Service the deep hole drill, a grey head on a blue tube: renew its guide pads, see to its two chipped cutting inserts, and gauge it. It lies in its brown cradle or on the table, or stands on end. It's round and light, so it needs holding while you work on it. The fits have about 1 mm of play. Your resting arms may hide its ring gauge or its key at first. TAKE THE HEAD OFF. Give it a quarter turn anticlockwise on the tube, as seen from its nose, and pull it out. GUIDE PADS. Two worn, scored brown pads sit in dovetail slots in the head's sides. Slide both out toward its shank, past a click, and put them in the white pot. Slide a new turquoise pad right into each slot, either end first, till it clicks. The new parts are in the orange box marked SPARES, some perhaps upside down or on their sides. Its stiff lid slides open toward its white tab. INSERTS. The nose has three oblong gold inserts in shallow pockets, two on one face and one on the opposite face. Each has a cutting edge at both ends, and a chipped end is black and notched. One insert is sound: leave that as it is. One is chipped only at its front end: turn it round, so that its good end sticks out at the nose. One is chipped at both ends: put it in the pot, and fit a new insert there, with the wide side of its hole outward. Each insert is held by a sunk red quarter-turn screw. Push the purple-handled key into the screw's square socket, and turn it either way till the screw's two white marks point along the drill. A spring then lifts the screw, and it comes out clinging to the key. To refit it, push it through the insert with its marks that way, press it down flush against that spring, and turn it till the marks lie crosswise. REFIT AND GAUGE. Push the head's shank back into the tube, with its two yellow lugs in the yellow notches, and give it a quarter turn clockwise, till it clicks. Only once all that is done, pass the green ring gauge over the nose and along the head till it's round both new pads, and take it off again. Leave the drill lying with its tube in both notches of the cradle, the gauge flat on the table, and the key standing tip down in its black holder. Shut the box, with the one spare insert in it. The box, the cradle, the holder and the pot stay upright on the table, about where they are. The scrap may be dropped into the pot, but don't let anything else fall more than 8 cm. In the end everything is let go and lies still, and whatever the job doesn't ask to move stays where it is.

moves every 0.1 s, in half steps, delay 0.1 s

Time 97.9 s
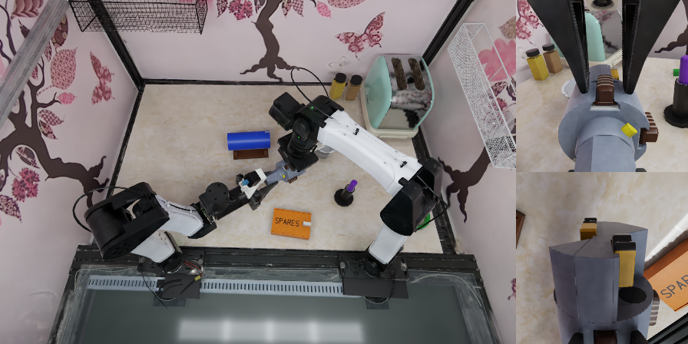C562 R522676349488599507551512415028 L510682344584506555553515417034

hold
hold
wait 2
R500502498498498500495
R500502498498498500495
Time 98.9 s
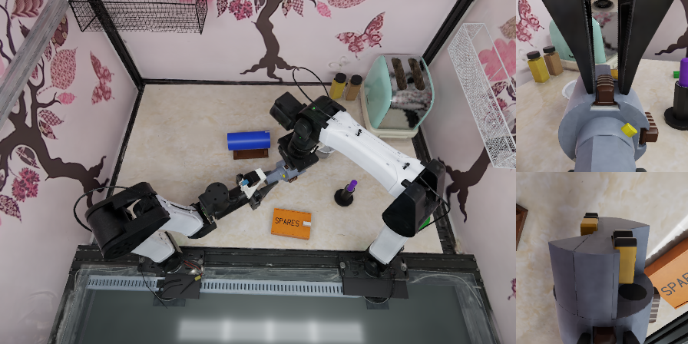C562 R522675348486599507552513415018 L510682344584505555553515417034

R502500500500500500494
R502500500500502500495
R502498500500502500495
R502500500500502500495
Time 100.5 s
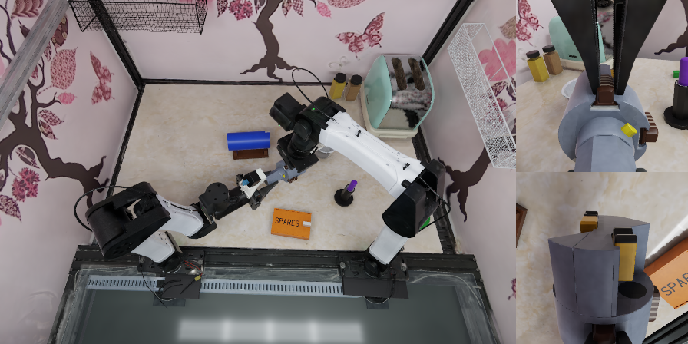C562 R521675348486599507552514416011 L510682344584506554553515417034

R463494488500498506500
R461500487498498504500
R466504492
R470504494498502500500
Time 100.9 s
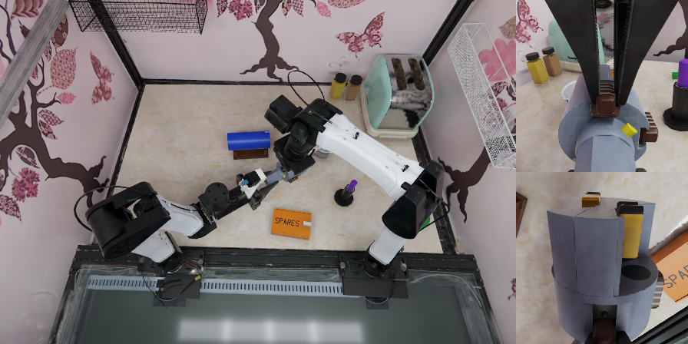C562 R518674346485599507553514416011 L510682344584505554553515416034

R476504494498504496500
R478504495498504494500
R482506499500504494500
R488506503500504494500
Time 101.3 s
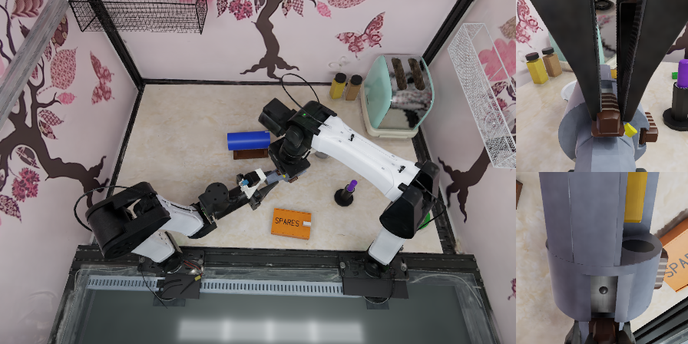C562 R515674343485599506553513416011 L510682344584505554553515416034

R492504503502504496500
R494502504
R496502504
R496502506
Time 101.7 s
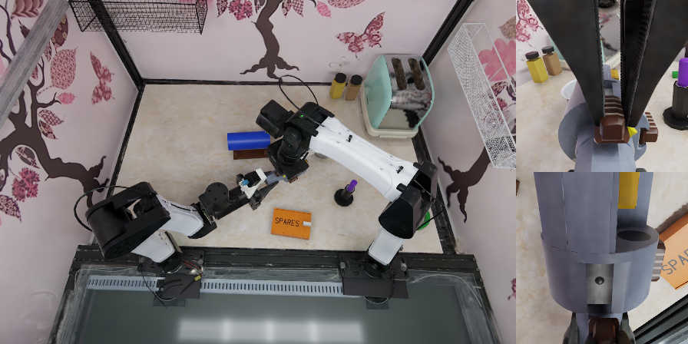C562 R514674342485599506552513416011 L510682344584505554553515416034

R498502506
R498502506
R498502506
R496502506
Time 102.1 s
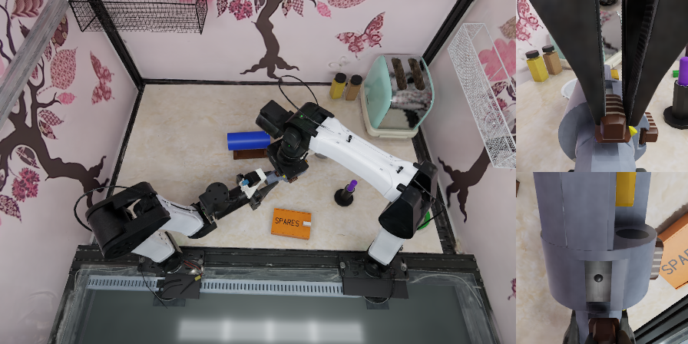C562 R514674342486599506552513415011 L510682344584506554553515417034

R496502506
R496502506
R498504504
hold
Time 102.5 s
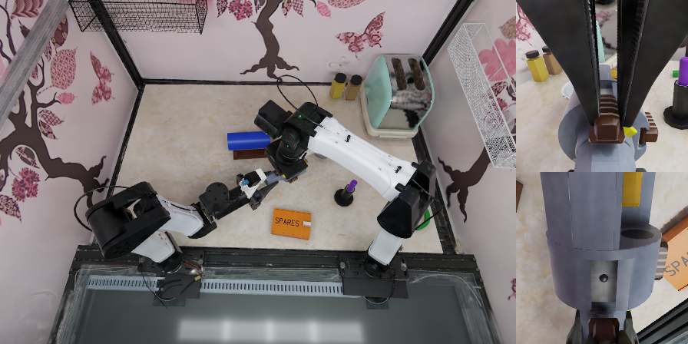C562 R514674343487599507552513415011 L510682344584506554553515417034

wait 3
R500494498
R502490498
R506474496
R512460495
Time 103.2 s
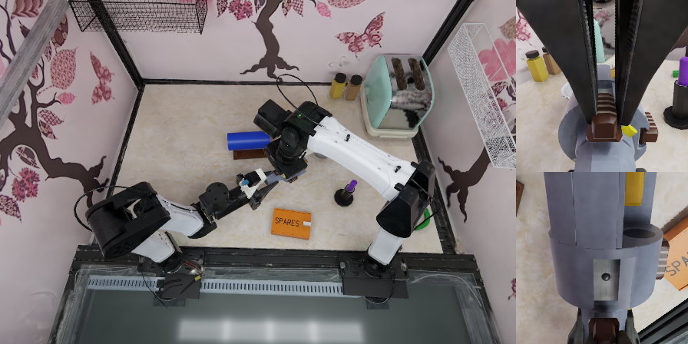C562 R514673343487599508552513415011 L510682344584506554553515417034

R538452495
R565452494 L498498500
R565466492
R576468499 L489500511500494500490
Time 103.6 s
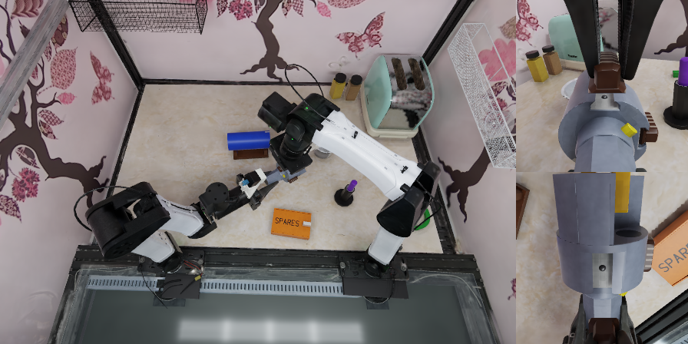C562 R518668344488599507550512415011 L510682344584506554553515417034

R580472503500494504500 L481502521500490500490
R592482508500494504500 L472504530500488500490
R570490501498494502500 L476504526500488500490
R560504508498490502500 L468504534500486500490
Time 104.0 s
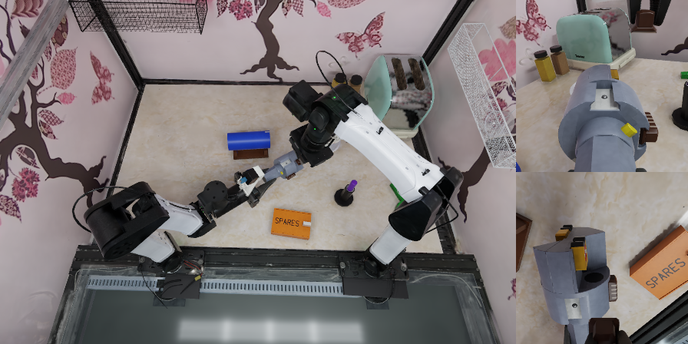C562 R531665347488599508548513413011 L508682347582505558556515419034

R555514518498488504500 L459504541500482500490
R566522530500490504500 L446504557500478500490
R550512527502492506500 L459504539500484500490
R536512532505490508500 L470504526500488500490
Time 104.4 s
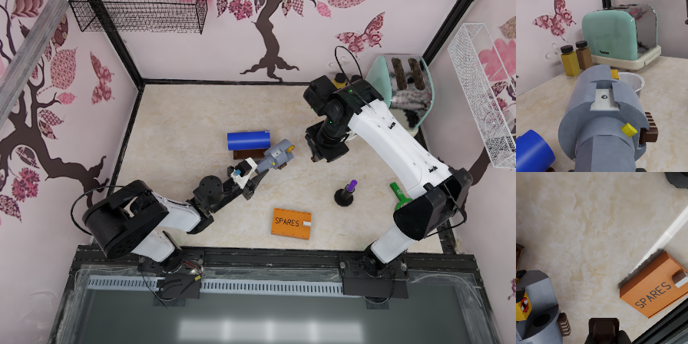C562 R541668351490599505548509413011 L502682354575505566565515425034

R531520540505488508500 L481504517500492500490
R539534551505490508500 L479504519500492500490
R531530542504492506500 L481504517500494500490
R523540548502490506500 L487504511
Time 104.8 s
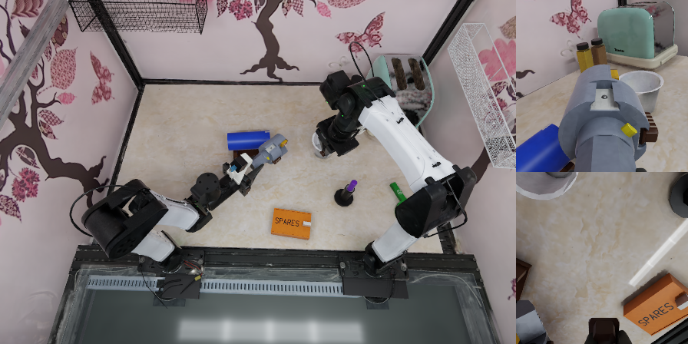C562 R549671357489599507548512413011 L499681358571505570569515429034

R518548555502490506500 L496504504
R520556565502490506500 L498504500
R519546551502492504500 L498504500
R513546553502492504500 L498504500
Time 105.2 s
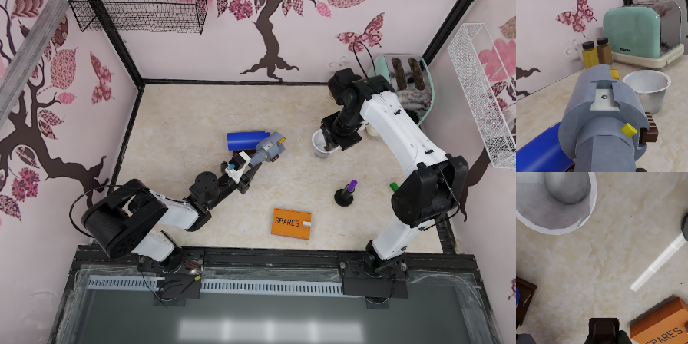C562 R553677366488599506549511413011 L497681359570505571570515430034

R510546557504492506500 L498504500
R514556569504494506500 L500504500
R512542559506494506500 L500504498
R506532559508494507500 L500504498
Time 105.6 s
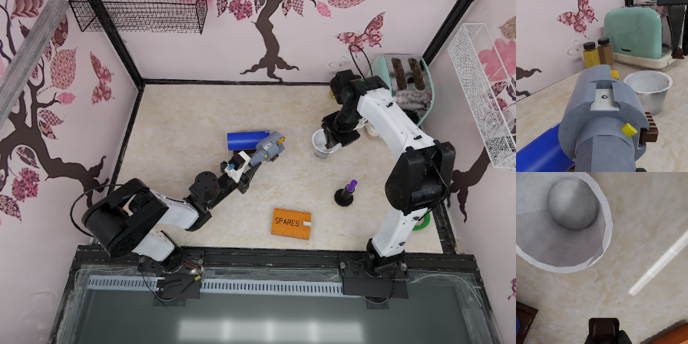C562 R556686373489599504550509414011 L497682359570505571570515430034

R500524554510494507500
R500524556508494507500
R503528548506496506500 L500504498
R503524540506496506500 L500506498
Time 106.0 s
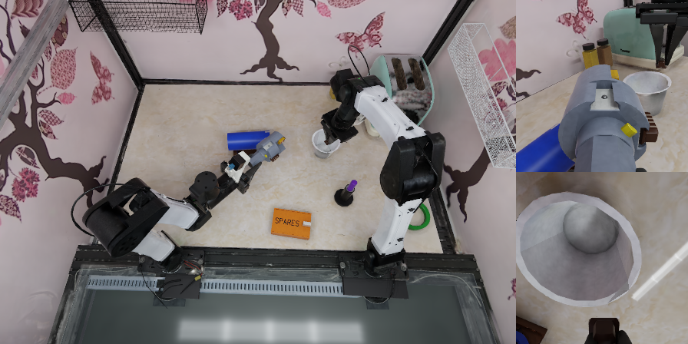C562 R558692380489599505550510414011 L497681359571504571570515430034

R500516532506496506500 L498504498
R498508530506496506500 L498504498
R498508528506496506500
R500510524504496506500
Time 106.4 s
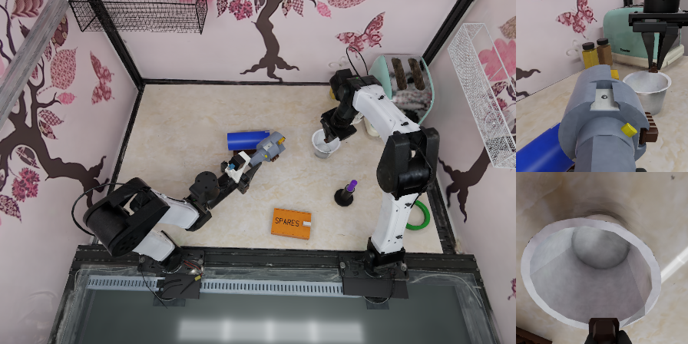C562 R558695384488599505551510414011 L497682359571504571570515430034

R501512522504496506500
R500512524504496506500
R499508522504498506500
R499504518504498504500
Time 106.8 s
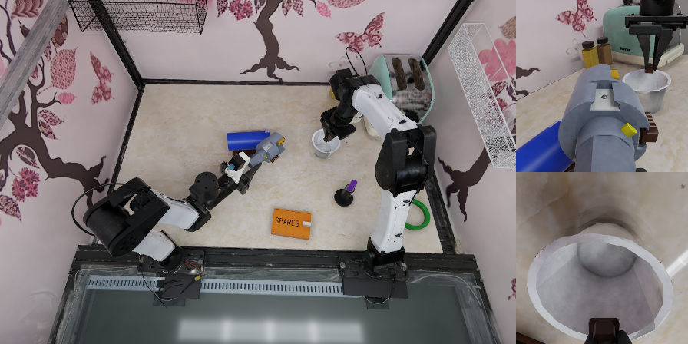C562 R558697386488599505551510415011 L497682359571505571570515430034

R499500512504498504500
R499500510504498504500
R499500510504498504500
R499500510504498504500
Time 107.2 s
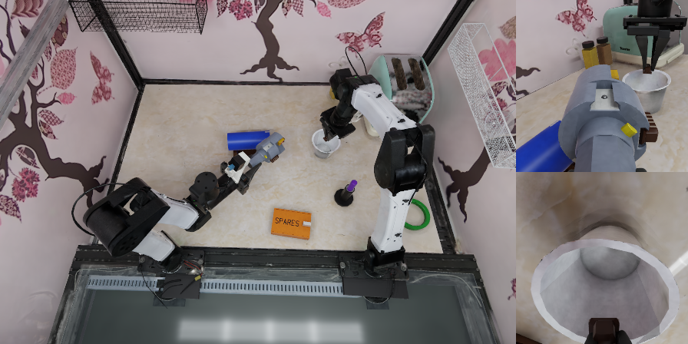C562 R558697387488599505551511415011 L497682359571505571570515430034

R499500508504498504500
R498500506
hold
hold
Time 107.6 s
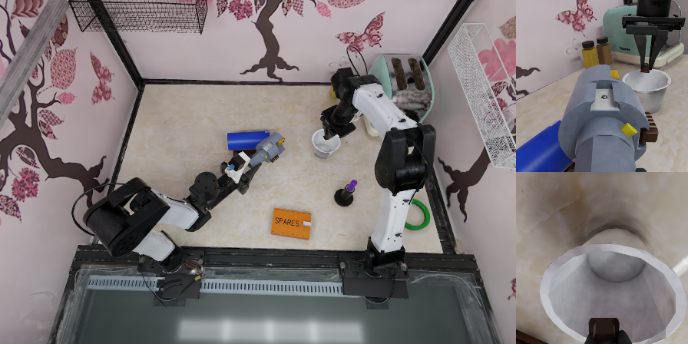C562 R558697388486599507551513415011 L497682359571505571570515430034

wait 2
R500502496
R500502496
R500502496
R500502496
R500502496
R500502496
hold
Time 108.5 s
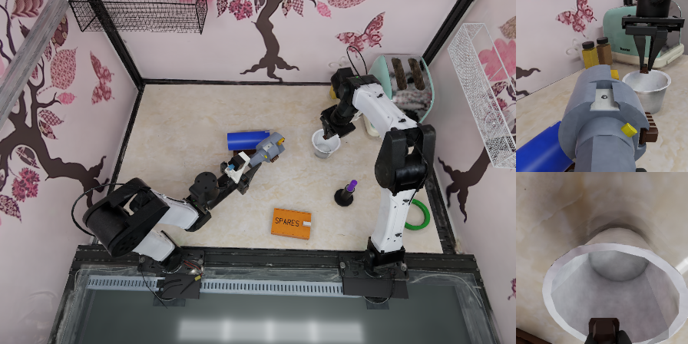C562 R558697389486599507551514415011 L497682359571505571570515430034

hold
hold
hold
hold
R502498500500500500517
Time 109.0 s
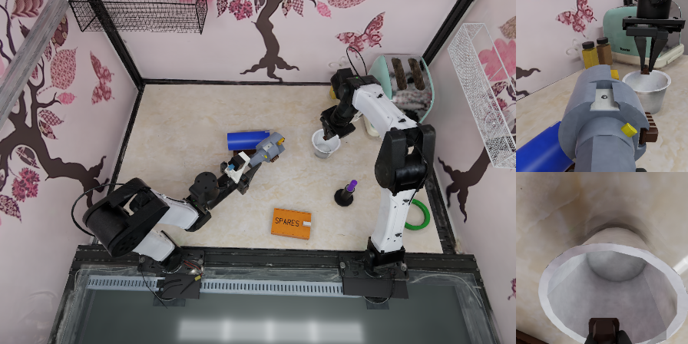C562 R558697388486599507551513415011 L497682359571505571570515430034

R502498500500500500517
R500498500500500500510
hold
hold
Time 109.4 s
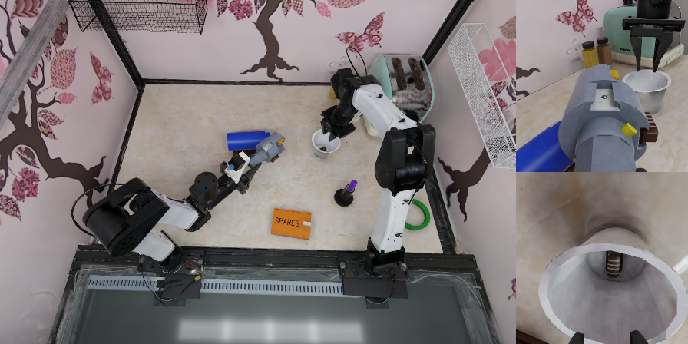C562 R558697388486599507551513415027 L497682359571505571570515430034

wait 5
R490488495 L500500500494500498490
R481476489500498500500 L500500500490500493490
R465456482502496502500 L502502500485500485490
R450436475506496502500 L502502502479500479490
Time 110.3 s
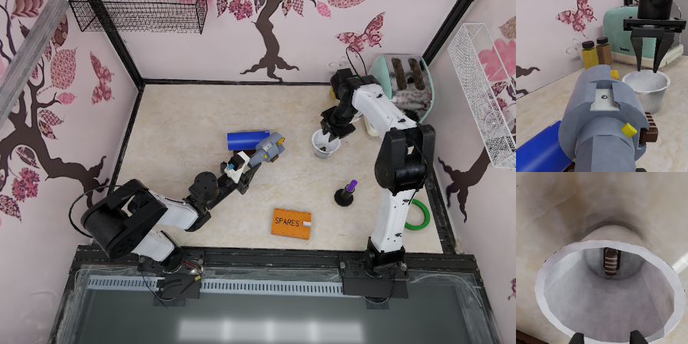C562 R558697387486599505552512415027 L497682358571505571570512430034

R446428474506496502500 L502504502477500478490
R444420470508498503500 L502504502475500476490
R444418468508500503500 L502504502474500474490
R442422462506500502500 L502504502472500472490
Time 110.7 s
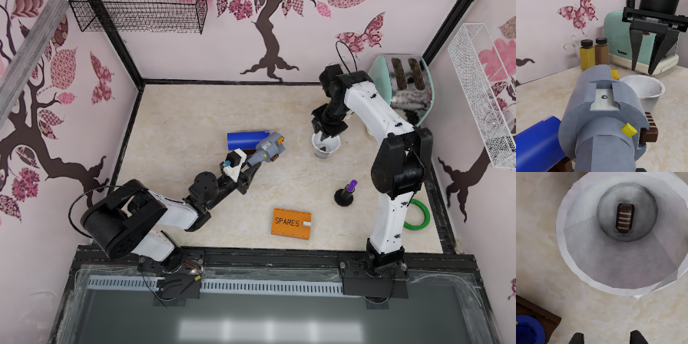C562 R548689384485599506556514418027 L497682358570505571571499430034

R462440471 L502504502479500479490
R462442471506502500500 L502504502477500478490
R458442469506502500500 L502504502477500476490
R446434464506500500500 L502506502474500474490
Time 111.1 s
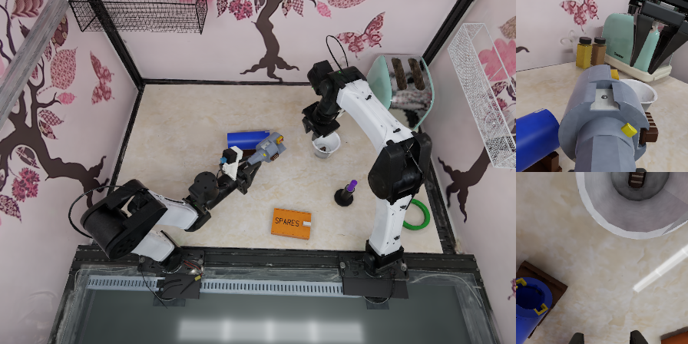C562 R540682379484598507558515420027 L497682358570505571570483431034

R458442473508500501500 L502506502481500481490
R458444469508500501500 L502506502479502479490
R458450465 L502504502477502476490
R446444464506502500500 L502502502476502474490
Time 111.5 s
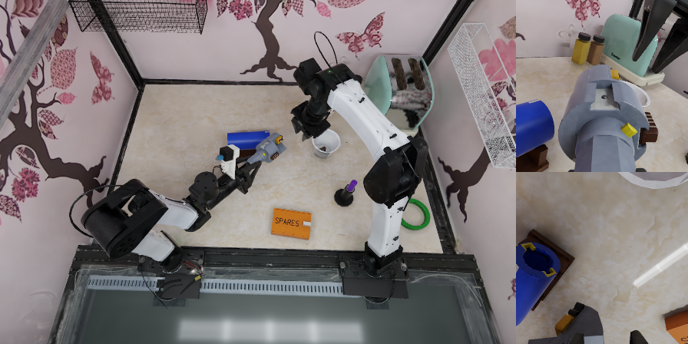C562 R531676374483598508561517422027 L497682359571506571569469434034

R458454471506502500500 L502500502481500479490
R456466469504500500500 L502500502481500479490
R456476469502502498500 L502500502479500477490
R450474471504502498500 L502500502480500475490
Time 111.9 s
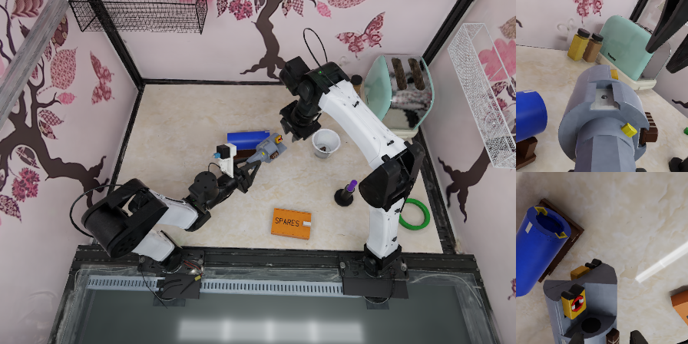C562 R522669369481598510563520425027 L497682359571506570565456438034

R453480477 L502502502483500479490
R463500482500502496500 L502502502481500477490
R471514488500504496500 L502500502479502477490
R472516492 L502498502479502477490
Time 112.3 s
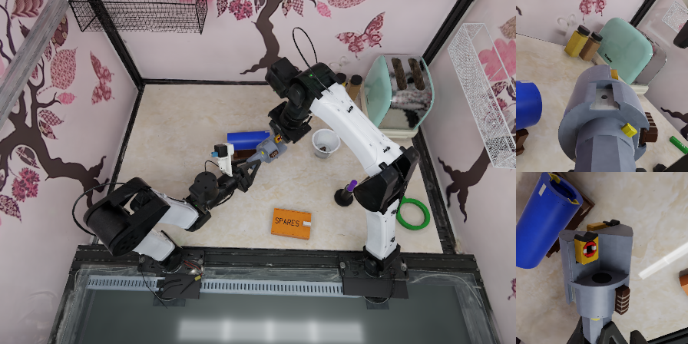C562 R515664364479597512564523427027 L497683359571506570561444443034

R474512494 L502498502481502479490
R482520499500504496500 L502500502481500477490
R488524505500504494500 L502500502479500477490
R491528509500504494500 L502500502478500474490
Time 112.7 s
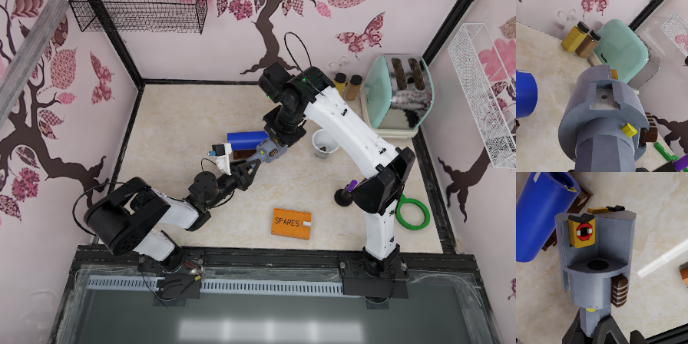C562 R512665362480597511565522427027 L497683359571506570555433450034

R491530509498504494500 L502500502481500479490
R491526509 L502500502478500472490
R493522510 L502500502472500466490
R495510508502502498500 L502500502466500462490
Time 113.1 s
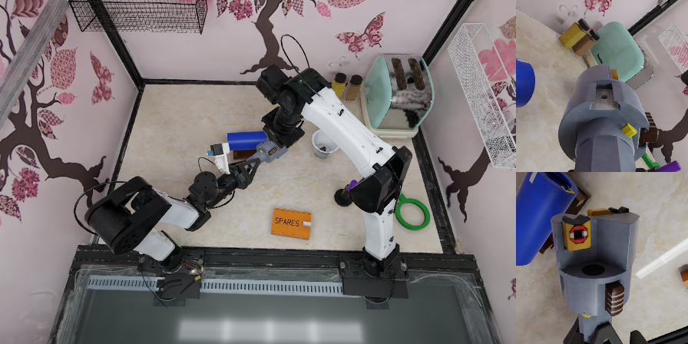C562 R511667362481598511565520427027 L497683359571505570547422458034

R496500506 L500500500463500459490
R496500506 L500498500463500457490
R496500506 L502500500463500459490
R496500506 L502500502470500466490
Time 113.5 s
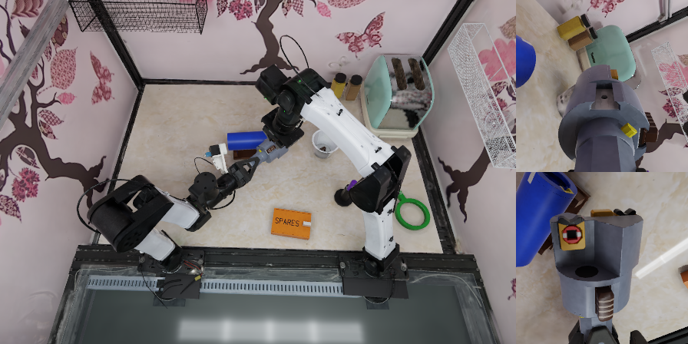C562 R511667362481598510565520427027 L497683359572505570532409474034

R496500506 L502500502476502472490
R498502506 L502500502485502481490
R498504504 L502500502493502488490
R498504504 L502500502496500494490
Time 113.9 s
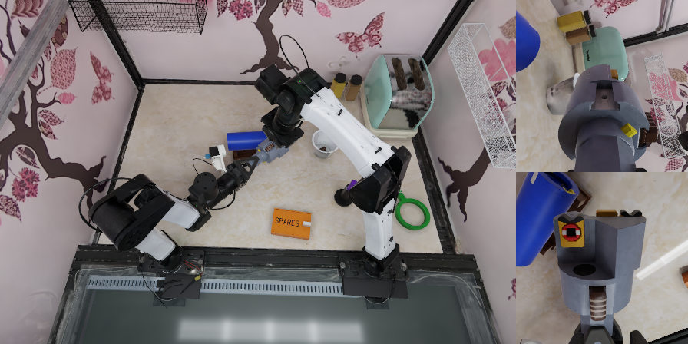C562 R511667362482598511565521427027 L497683359572505569521403485034

R498504504
R498502504
hold
hold
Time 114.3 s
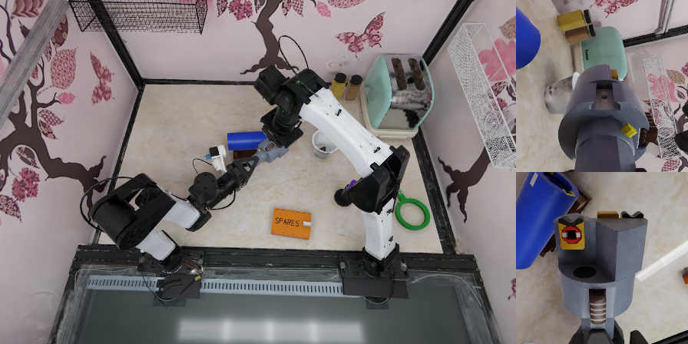C562 R511668363482598512564520426027 L497683359572504569519403486034

hold
hold
hold
hold
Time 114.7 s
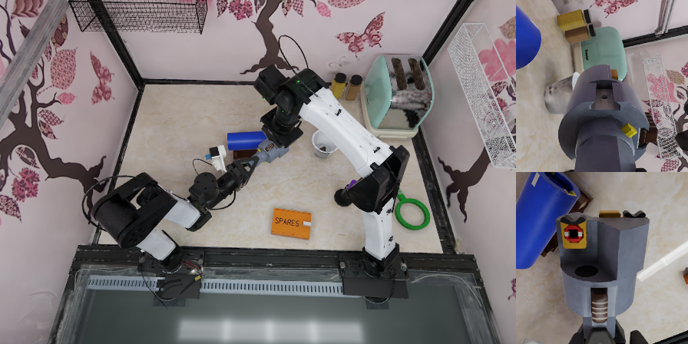C562 R510667363482598512564521426027 L497684359572504569519403486034

hold
hold
hold
R502508498
R502516498498500498500
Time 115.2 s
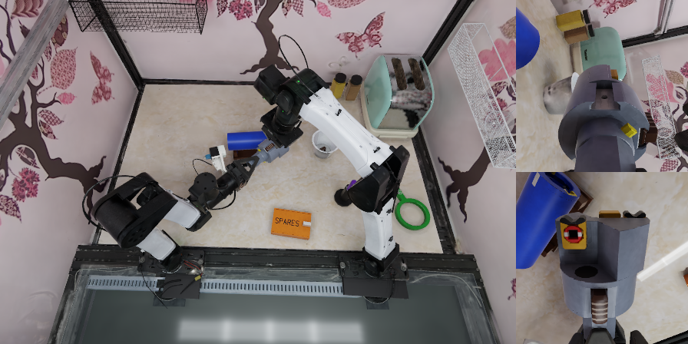C562 R510667363482598512564521426027 L497683359572504569519403486034

R500524498
R498524500
R498528502498500496500
R496530502
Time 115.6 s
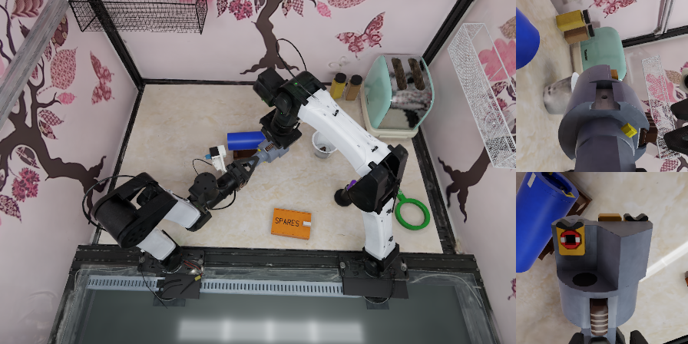C562 R510670363482598512564520426027 L497683359572504569519403486034

R498528502
R498532500
R498530500
R498526498
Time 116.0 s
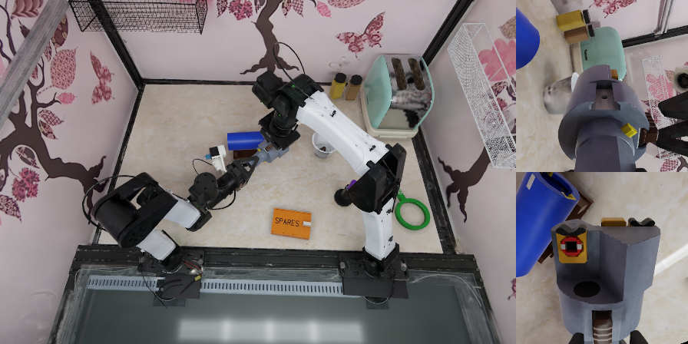C562 R509673364483598512565520426027 L497683359572504569519403486034

R498522498
R498520498
R500522496
R502520494
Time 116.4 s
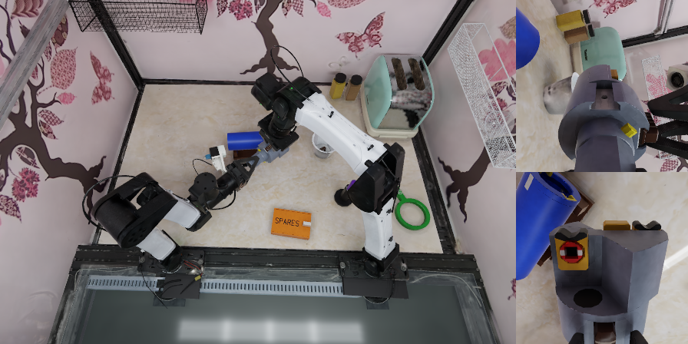C562 R509675365483598512565520426027 L497683359572504569519403486034

R500510498500500500500
R498502500
hold
hold
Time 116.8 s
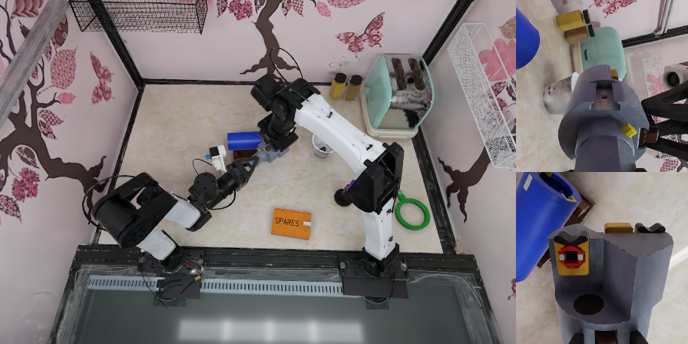C562 R508676365483598512564521426027 L497683359572504569519403486034

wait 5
R500500498500500500495
R502500498500500500495
R502500498500500500494
R502500498500500500494
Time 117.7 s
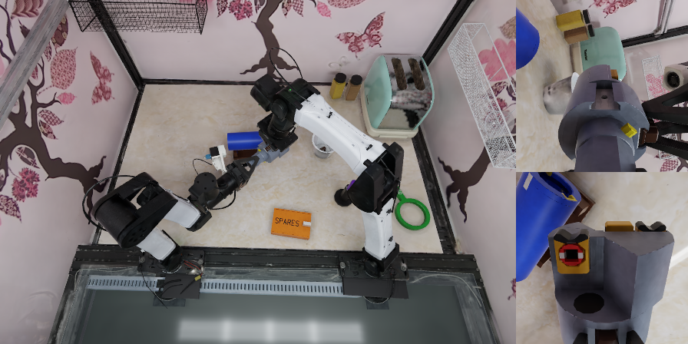C562 R508676365482598512564521426022 L497683359572504569519403486034

R502500498500500500494
R502500498500500500494
R502500498500500500494
R502500498500500500495
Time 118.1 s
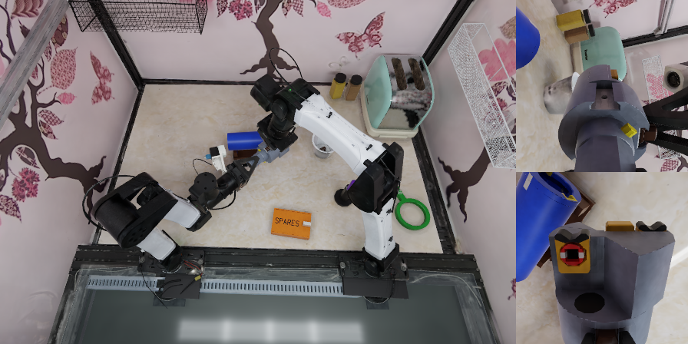C562 R508676365483598512564521426013 L497684359572504569519403486034

R500498498502500500495
R500496498502500500495 L500496500
R500494498502500500495 L500494498
R500492498502500500495 L500492500
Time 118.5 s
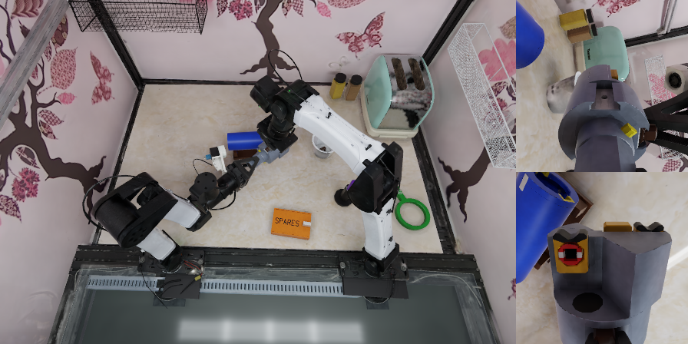C562 R508677365483598512564520426011 L497684359572505569520403487034

R500492498500500502507 L500492500
R498492496 L500492498
R496492496 L500492500
R492492493498498504500 L500494500
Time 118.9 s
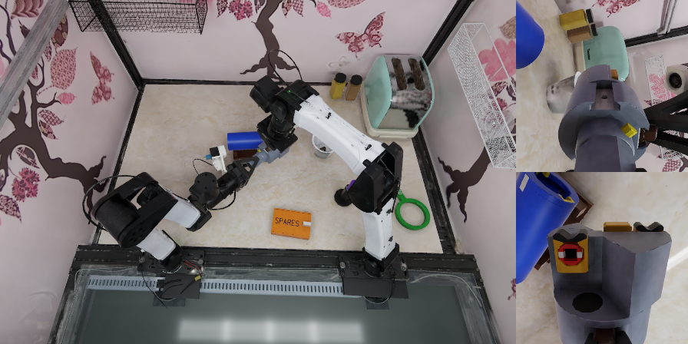C562 R508677365483598512564520426011 L497684359572505569520403487034

R489494491498498506500 L500494500
R485494489498496506500 L500494500
R483494487497496508500 L500494500
R479494483495496508500 L500496500
R477496480493496508500
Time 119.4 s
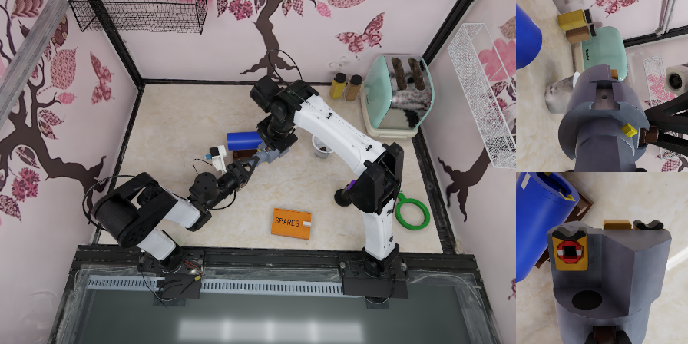C562 R508676365483598513564521426011 L497684359572504569519403486034

R475498476494496506500
R472498474493494508500
R470498476496496506500
R473498480
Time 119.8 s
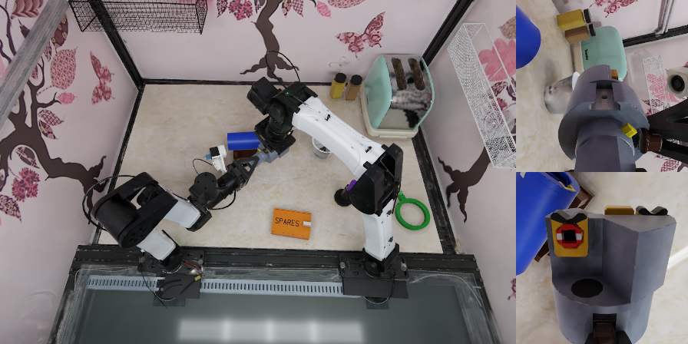C562 R506676362482598512565521427011 L497684359572504569519403486034

R477498482500502502500
R479498485502504500500
R483504489500504496500
R490510493498504494500
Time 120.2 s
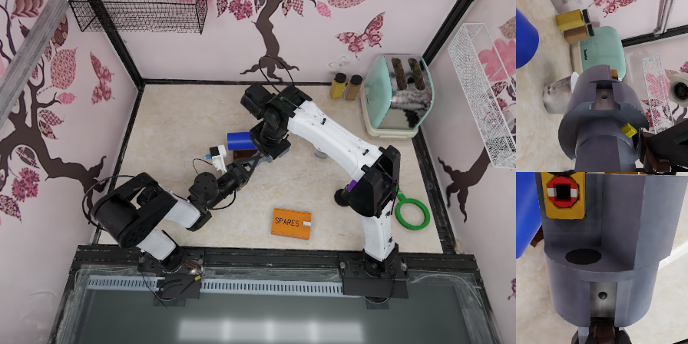C562 R502676359481598511566521427011 L497683359572503569519403486034

R498514502498506494500 L500506498
R499508508500504496500 L500506500
R497500508502504500500 L500506498
R495500508 L500506498
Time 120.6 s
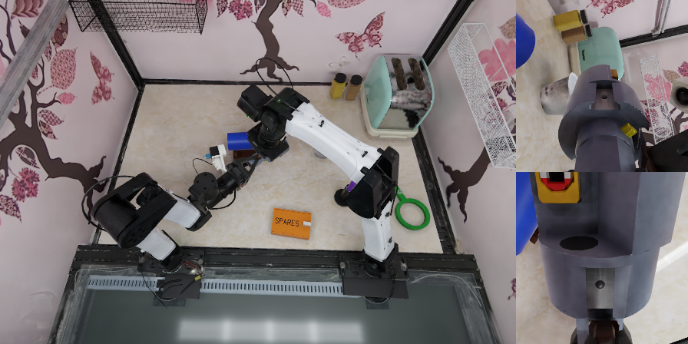C562 R502675358482598512565521427011 L497683359572503569518403485034

R496500506 L500506500
R498500506 L498506500
R498500506 L498506500
R498500506 L500506498
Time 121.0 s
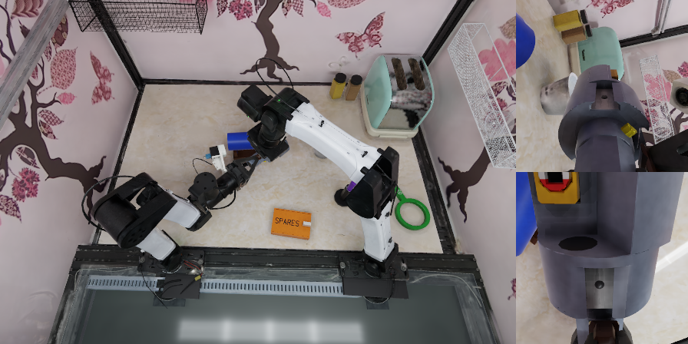C562 R502675358482598513564521426011 L497683359572503569518403485034

R498500506 L500506498
R498500506 L500506500
R498502506 L498506500
R498504504 L498506500
R498506502 L500506500
R500506502 L500504498
